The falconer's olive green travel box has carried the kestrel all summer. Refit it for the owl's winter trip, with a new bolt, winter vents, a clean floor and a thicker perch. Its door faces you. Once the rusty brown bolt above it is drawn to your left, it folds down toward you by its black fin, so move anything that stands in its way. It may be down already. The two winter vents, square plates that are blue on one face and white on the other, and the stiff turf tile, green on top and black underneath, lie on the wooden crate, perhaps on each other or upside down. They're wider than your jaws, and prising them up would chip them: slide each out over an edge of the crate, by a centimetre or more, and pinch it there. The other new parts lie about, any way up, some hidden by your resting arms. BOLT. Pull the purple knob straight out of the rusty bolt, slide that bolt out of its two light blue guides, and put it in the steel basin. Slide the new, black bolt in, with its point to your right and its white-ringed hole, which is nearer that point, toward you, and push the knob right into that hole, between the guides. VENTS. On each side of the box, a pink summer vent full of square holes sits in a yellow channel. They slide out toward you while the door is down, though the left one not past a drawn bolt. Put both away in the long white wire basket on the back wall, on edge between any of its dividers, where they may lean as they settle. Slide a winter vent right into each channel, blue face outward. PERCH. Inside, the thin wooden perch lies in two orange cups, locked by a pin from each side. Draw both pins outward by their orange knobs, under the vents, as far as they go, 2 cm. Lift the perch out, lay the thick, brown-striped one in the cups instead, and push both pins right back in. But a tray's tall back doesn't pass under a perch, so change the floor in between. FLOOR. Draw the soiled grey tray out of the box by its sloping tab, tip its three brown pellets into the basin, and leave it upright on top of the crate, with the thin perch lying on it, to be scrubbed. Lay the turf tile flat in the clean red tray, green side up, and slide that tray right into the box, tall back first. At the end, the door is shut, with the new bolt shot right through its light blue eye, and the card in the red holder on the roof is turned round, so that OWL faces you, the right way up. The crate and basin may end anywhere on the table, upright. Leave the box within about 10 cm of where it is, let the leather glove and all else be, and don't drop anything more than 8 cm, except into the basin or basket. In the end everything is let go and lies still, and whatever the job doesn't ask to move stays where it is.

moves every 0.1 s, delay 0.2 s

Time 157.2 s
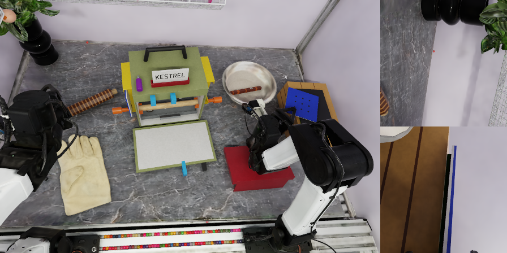C564 R601660343576507564502400508042 L420634336470537588486407535041

R502496503
R502497503
R502497502
R502498501
hold
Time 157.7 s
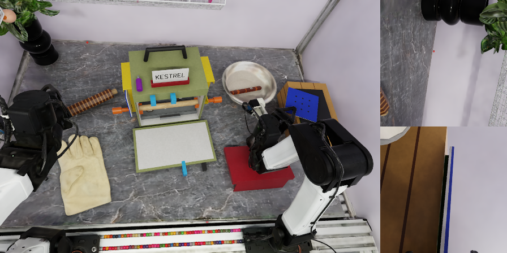C564 R601660343576506564503400507042 L420634336470537588486407535041

hold
hold
hold
R499499501500500500460
R499500501500500500460
R499500501500500500482
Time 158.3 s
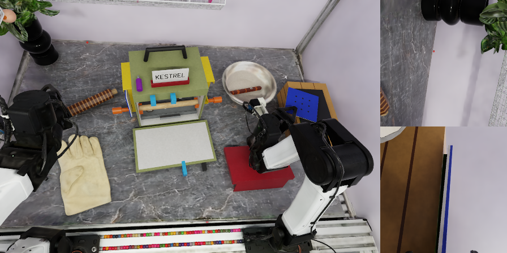C564 R601659344577506564503400507031 L420634336470537588486407535041

R500503499
R499505499497499500500
R499505499497499500500
R500505499497499500497
R500505499497499500497
R500504498497499500497
R500504498
R500504498
R500505498
